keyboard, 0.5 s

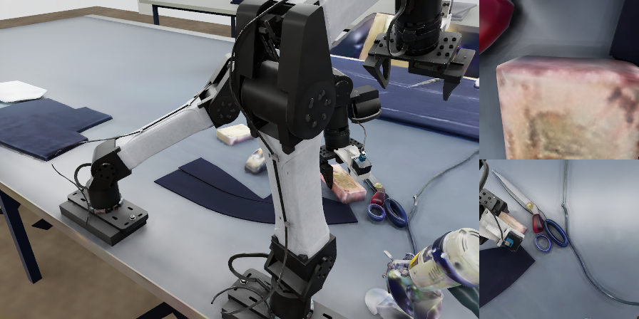R 284 209 603, 31 87 38, 78 -1 -63, 95. L 247 513 795, 19 98 -11, -95 15 -29, 61. Camera 535, 0 50 87, 100 0 0

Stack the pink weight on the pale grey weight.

L> d12 r27 i1 l4 x40
